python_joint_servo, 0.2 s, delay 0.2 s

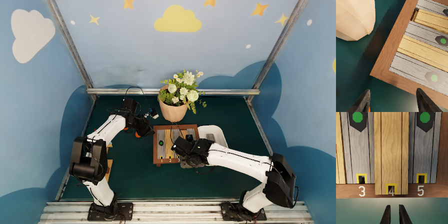R joints 58 91 68 -57 14 54, 202 -62 113, 30 0 -95, 5 -100 2, 14. L joints -10 101 75 -38 34 44, 384 140 135, 26 -61 -75, -90 -44 5, 60. Camera -125 58 890, 64 -1 -77, 0 -100 2
right.servo_j([1.015, 1.584, 1.195, -1.003, 0.248, 0.934])
right.gripper.move(0.014)
left.servo_j([-0.177, 1.758, 1.310, -0.665, 0.588, 0.768])
left.gripper.move(0.060)

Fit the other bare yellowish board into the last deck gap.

right.servo_j([1.012, 1.604, 1.163, -0.948, 0.245, 0.930])
left.servo_j([-0.071, 1.843, 1.438, -0.847, 0.436, 0.872])
left.gripper.move(0.061)
